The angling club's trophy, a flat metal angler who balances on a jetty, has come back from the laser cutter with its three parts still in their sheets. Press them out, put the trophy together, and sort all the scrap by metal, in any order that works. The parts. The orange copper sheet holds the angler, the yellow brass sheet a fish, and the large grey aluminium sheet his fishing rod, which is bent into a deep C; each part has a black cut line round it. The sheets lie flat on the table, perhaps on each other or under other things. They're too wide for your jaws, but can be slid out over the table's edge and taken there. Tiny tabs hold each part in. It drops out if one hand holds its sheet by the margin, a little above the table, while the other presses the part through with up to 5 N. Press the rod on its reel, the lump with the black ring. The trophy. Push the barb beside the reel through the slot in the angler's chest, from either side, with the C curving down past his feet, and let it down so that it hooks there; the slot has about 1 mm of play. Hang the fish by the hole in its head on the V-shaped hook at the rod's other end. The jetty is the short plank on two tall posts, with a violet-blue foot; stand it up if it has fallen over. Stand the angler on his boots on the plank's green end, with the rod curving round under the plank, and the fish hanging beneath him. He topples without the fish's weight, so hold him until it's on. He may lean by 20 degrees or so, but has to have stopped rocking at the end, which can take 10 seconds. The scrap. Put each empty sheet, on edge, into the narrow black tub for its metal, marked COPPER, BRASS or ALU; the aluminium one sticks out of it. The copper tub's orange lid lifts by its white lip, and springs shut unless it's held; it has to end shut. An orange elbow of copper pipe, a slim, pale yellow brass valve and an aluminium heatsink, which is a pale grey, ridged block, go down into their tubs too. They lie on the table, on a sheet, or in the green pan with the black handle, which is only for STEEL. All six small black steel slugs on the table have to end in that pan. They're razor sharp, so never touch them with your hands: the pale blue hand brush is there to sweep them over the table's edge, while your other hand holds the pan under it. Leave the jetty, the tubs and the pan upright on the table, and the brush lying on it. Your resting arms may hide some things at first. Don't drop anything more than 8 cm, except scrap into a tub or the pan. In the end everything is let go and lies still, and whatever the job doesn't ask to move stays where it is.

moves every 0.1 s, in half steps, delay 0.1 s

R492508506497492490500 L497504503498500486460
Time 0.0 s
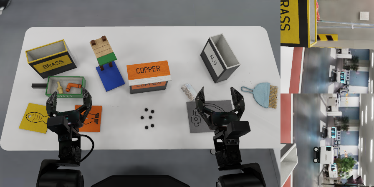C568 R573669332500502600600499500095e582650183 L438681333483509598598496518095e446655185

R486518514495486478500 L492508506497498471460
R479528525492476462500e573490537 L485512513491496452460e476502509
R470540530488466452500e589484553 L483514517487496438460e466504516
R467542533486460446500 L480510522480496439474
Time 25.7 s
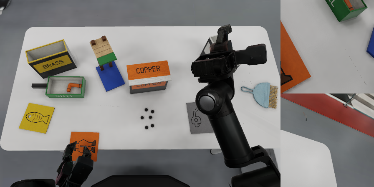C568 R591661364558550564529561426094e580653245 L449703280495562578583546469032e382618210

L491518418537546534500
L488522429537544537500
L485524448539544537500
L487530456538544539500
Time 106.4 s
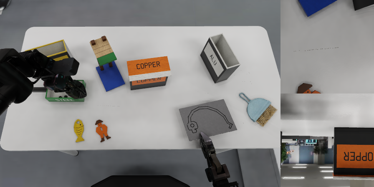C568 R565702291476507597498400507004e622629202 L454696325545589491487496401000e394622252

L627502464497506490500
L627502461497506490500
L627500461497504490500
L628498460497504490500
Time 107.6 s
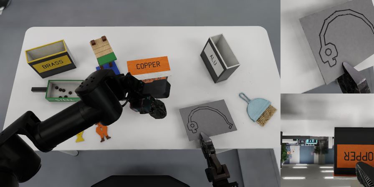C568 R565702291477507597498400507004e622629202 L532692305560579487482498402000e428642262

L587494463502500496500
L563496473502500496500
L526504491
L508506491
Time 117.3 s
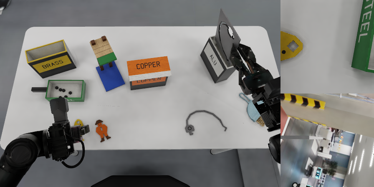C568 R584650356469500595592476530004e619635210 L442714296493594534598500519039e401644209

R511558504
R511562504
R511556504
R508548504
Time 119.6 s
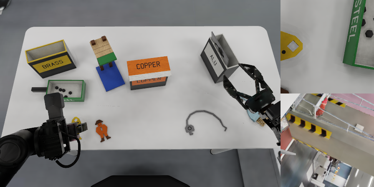C568 R583666340448508585575456550058e622631208 L443703296494594534598500519039e396639212

R466546460503452451500
R466542463501450452500 L498496504
R466540463501450452500 L497498503e484482509
R468538465504450452500 Le481478511
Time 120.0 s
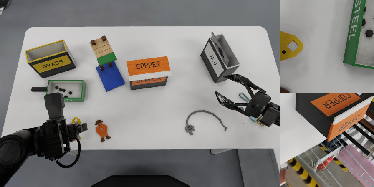C568 R575677331427531561531436570059e626626216 L443703296494594534598500519039e395638212

R466538463504450452500
R469534466505450454500
R466532466507448455500
R469532469508450454500 Le482478513
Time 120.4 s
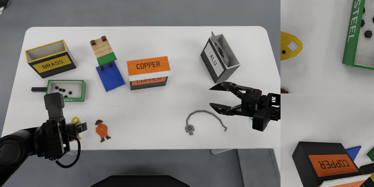C568 R568687321425558532478432570059e627624226 L443703296493594534598500519039e393636213

R467532467508450454500 Le480476514
R466528466507446455500
R467530467508446457500
R467530470511446457500
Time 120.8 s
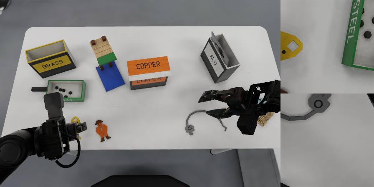C568 R563695313442581509432446550059e624624235 L442703296493594534598500519039e391633215

R467528467511446457500
R469526469511446457500 Le485480513
R470528468511444457500 Le483478514
R471528469511444460500
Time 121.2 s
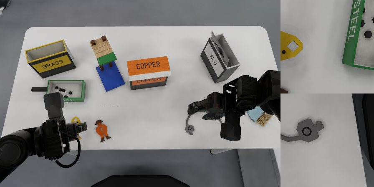C568 R559703306472596498405472514059e619627244 L443703296493594534598500519039e390632216

R471526469510446463500
R479518478508460472500e465522524
R481510484506472482500
R492504494505486490500 Le489484509
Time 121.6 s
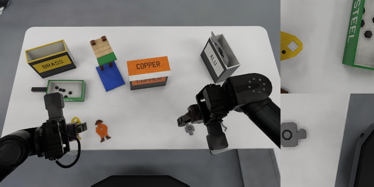C568 R555708300497600499402497481059e612631250 L443703296493594534598500519039e389631216

R493500498 Le491486511
hold
hold
hold
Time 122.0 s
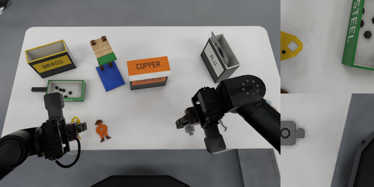C568 R554708299500600500403500477059e610632251 L443703296493594534598500519039e388629217

R502504499
R505508496
R505510496500502500500
R505510496
R505510493
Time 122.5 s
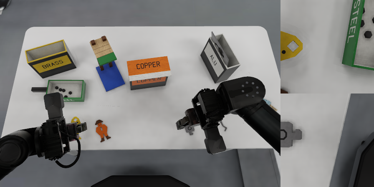C568 R555710299500600500403500477059e611632250 L443703296493594534598500519039e388629217

R506508495
R505510496
R503512497
R503510497e503496503
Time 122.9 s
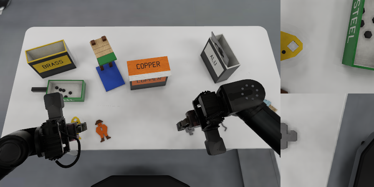C568 R556712298500600501403500477059e611633249 L443703296493594534598500519039e388629217

R503508497
R504510499
R500510500
R502512499
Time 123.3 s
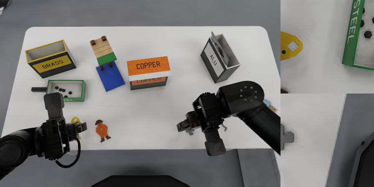C568 R557714298500600501403500477059e611632249 L443703296493594534598500519039e388629217

R499514498
R500514497
R499514498
R500500500
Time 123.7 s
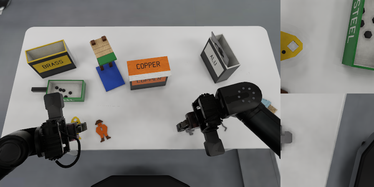C568 R556716298500600501403500477060e611633249 L443703296493594534598500519039e388629217

R500500500
hold
hold
hold
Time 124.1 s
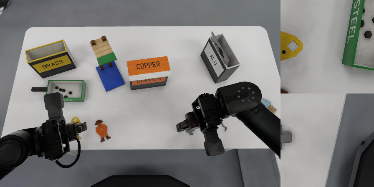C568 R556716298500600501403500477060e611633249 L443703296493594534598500519039e388629217

R502494499
R502488496
R502490499500500500464
R500496503500500500464
R500498503500500500473
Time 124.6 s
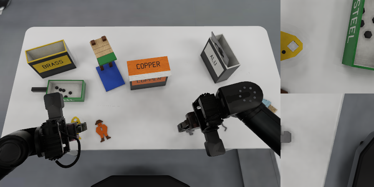C568 R557715297500600500403500478044e611633249 L443703296493594534598500519039e388629217

R499500498500500500489
R499500498500500500489
R499500498500500500489
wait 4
R499478498
R500456500
R486434512502506512490
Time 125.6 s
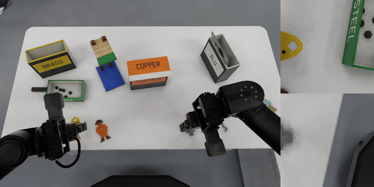C568 R556712297500600499402500478035e612632248 L443703296493594534598500519039e387629217

R471420519505512522490
R449418533509524539490 L519488504509506495490e489484499
R427424538511530553490 L539478509518512490490e485478492
R424422538509530558490 L568462506531524487490
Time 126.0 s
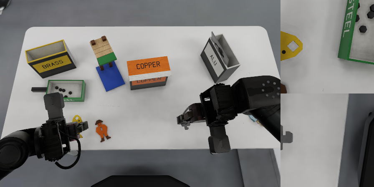C568 R547697301477597504403478490035e617628245 L445701298497592539599496516039e386627217

R423418536508530559490 L589448506538530483490
R424414538509528560490 L598438501544536484490
R426412533512526561490 L598432501548540488490
R432408531512524561490 L593432492547540494490
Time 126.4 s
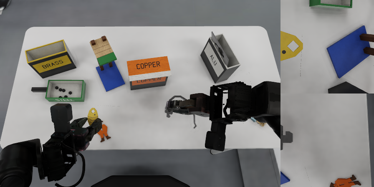C568 R529679308439577519422437506035e620630236 L464689301519574564598485489039e384623211

R432404528512520561490 L588434489547540497490
R438402526513520562490 L578442484544538502490
R443400522516520562490 L568446484544536505490
R453402516516520560490 L548478501524522503490
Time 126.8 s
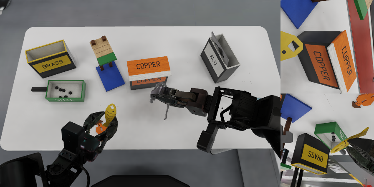C568 R514658314416540536460409507035e616637225 L481673301540547578590495456039e384622208

R458402512515518558490 L530512520506506500490
R471426509512514542490e458536465 L512508524
R481450505509510529490 L502502509
R491474502504504515490
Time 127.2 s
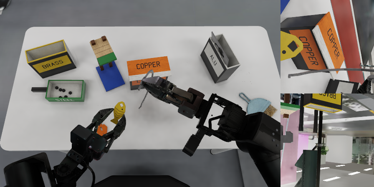C568 R507640317413504549496400500035e608646216 L487673303545542579587499451039e386626207

R497494500
hold
hold
L512504495
L526506491
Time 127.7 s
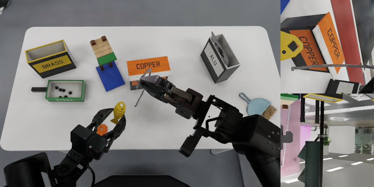C568 R506639317413500549500400499035e606647214 L488673303545542579587499451039e387627207

L538506486498500501490
L544504487
L537506495
L525512502
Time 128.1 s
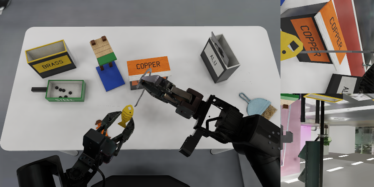C568 R506639317413500550500400499035e606647214 L495675301545543578587500451039e392634206

L510510505
L503504503
hold
hold
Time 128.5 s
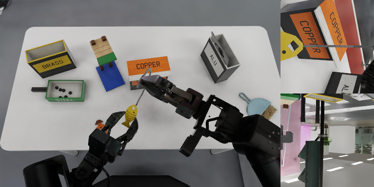C568 R506639317413500550500400499035e606647214 L497676301545543579587500451039e395637207

hold
L503502503498498501490
L505506509
L506506510
L503510510
L505510509
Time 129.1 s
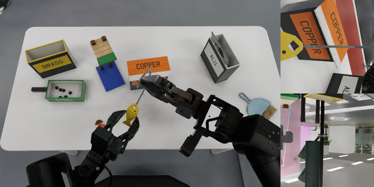C568 R506639317413500550500400499035e606647214 L498677303544544579587500451039e397639207

L505510509
L505512509
L505512509
L505510509
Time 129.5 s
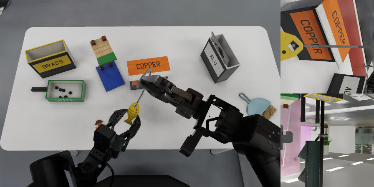C568 R506639317413500550500400499035e606647214 L499679305544544579587500451039e398641208

L505510509
L504510507
R497500497 L500500500
R497498497 L500500500
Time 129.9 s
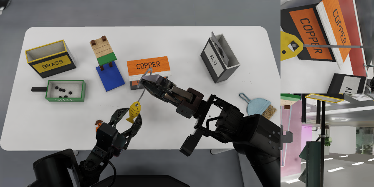C568 R506639317413500550500400499035e606647214 L500681306544543579587500451039e400642209

hold
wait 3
L500502503509500495490
L501504504519500489490
L503512497524500485490
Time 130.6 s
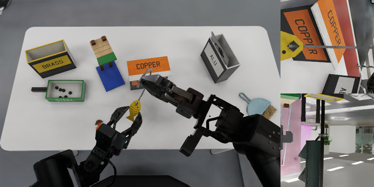C568 R506638317413499550500400499035e606647214 L500680307545537581587500451039e400643208

L503512497530500483490
L504512499531502481490
L503512500531502481490
L503512500526500484490
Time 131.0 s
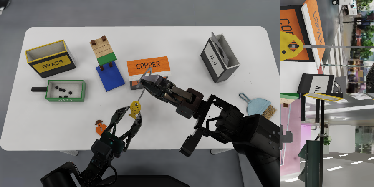C568 R506638317413499549500400499035e606647214 L501680308549511587587500451039e404645203

L503512500519500489490
L501506502510500494517
L500504500502500499517
L502498499500500500514
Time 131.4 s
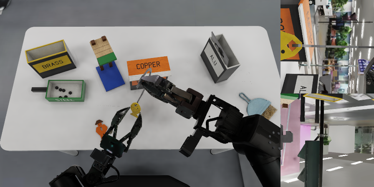C568 R506638317413500549500400499035e606647214 L501682308549498587587499451044e410649203

L502498499500500500506
hold
hold
hold
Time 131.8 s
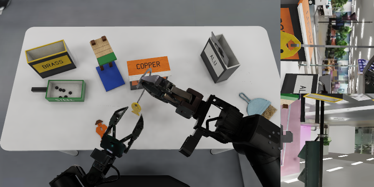C568 R506638317413500549500400499035e606647214 L501682308549498587587499451054e410649203

hold
hold
hold
hold
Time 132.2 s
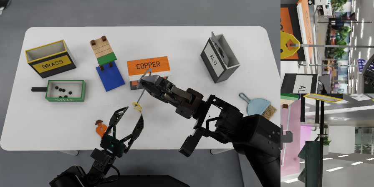C568 R506638317413500549500400499035e606647214 L501682308549498587587499451054e410649203

hold
hold
hold
hold
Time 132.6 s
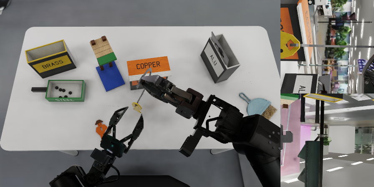C568 R506638317413500549500400499035e606647214 L501682308549498587587499451054e410649203

hold
L490502482
L479502463
L472504451496504495516
L468504446491506489516
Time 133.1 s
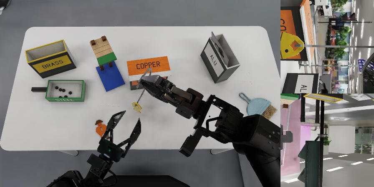C568 R506638317413500549500400499035e606647214 L498682303549498587587499451056e407647201

L477510467472510476512
L489512491459516464505
L494506505455514459500
L492508509450512459500
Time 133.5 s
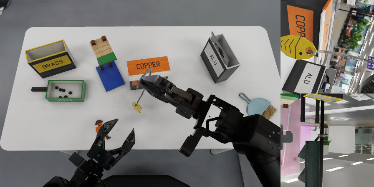C568 R506638317413500549500400499035e606647214 L494685298556507582580469448070e399640200

L498510510447510461500
L496512514445506465500
L496512517443502472500
L494512521441498479500
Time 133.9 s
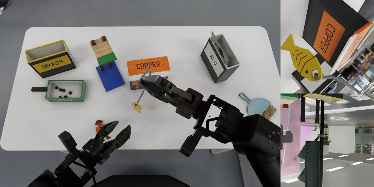C568 R506638317413500549500400499035e606647214 L492691299565525572563430467070e392633206

L492512522438494489500e479476531
L488514520438494498500e487484534
L481510518440494506500
L476512518442492515500
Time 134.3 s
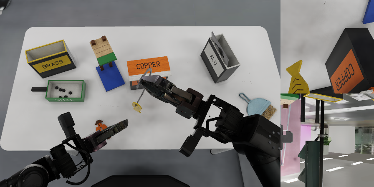C568 R506638317413500549500400499035e606647214 L490697300563555555560420510070e388629213

L469510513447494527500
L464510507449498533500
L454510502457502542500
L448516494462504548500
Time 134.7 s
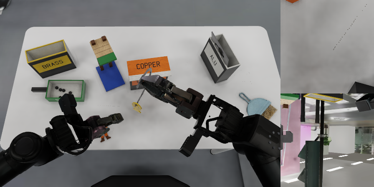C568 R506638317413500549500400499035e606647214 L482703298545586526575448542070e390631225

L448520489470508551500
L444524487477512553500
L458520488485510541500
L472514492492508528500
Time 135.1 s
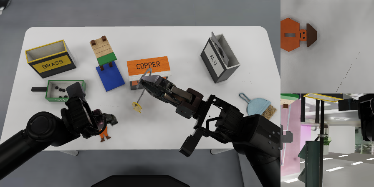C568 R506638317413500549500400499035e606647214 L470708294509599503589490544070e397636237

L486508496496504514500e500484531
L497502505e497488518
L500498506
L501498504
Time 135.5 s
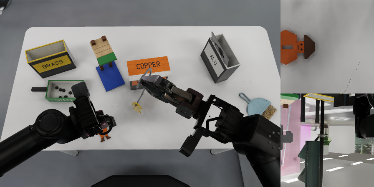C568 R506638317413500549500400499035e606647214 L467709293500600500591500541070e399635242

L501498504
L501498504
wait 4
L500506503
L500512506
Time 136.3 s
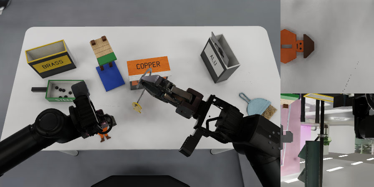C568 R506638317413500549500400499035e606647214 L467709293500600501591500541070e399635242

L498510504
L498510504e491478521
L500512506e491474526
L492510506500500503500
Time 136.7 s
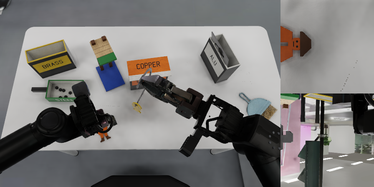C568 R506638317413500549500400499035e606647214 L467712295501600501591499542070e398634244

L497512503
L500514503
L501510502e497486515
L501508502e494480518
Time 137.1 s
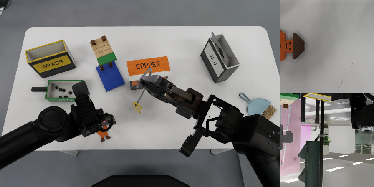C568 R506638317413500549500400499035e606647214 L466714295500600500591499542070e398632246

L497508503
L499512498
L499512498
L502512499
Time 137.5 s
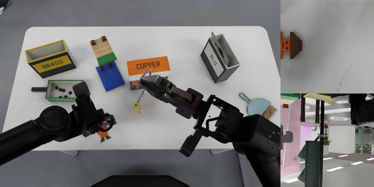C568 R506638317413500549500400499035e606647214 L466716296500600500591500542070e398630248

L503514497e498488513
L502514496e497486515
L500500500
L500500500
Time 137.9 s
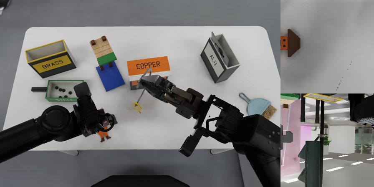C568 R506638317413500549500400499035e606647214 L467717296500600501591499542073e398629250

hold
L499500498
hold
L499494493
L498486491
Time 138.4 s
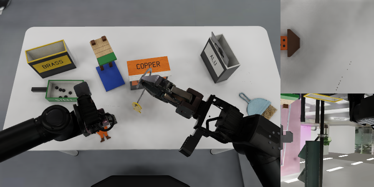C568 R506638317413500549500400499035e606647214 L466717296500600501591500542072e397628250

L499490493500500500467
L500496497500498500467
L500498500500500500474
L500500497500500500489
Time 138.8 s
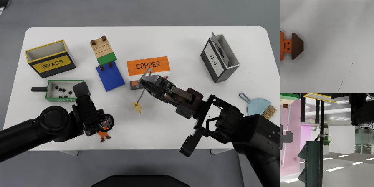C568 R506638317413500549500400499035e606647214 L466715296500600501591500542050e397628250

L500500497500500500489
L500500497500500500489
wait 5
L500476500
L500454500
L516432513515504493490
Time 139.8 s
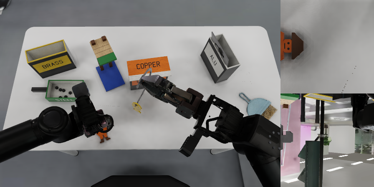C568 R506638317413500549500400499035e606647214 L466713294500600500591501542050e395627249

L527422522529508488490
L541430521548516486490e466470472
L555442519561522482490e466478460
L557442502558526485490
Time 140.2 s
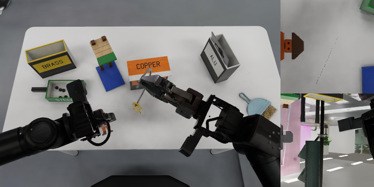C568 R506638317413500549500400499035e606647214 L472698300509596528593482533050e390622245

L554438499558526488490
L551432499560526491490
L548432491560526494490
L543430490560526497490
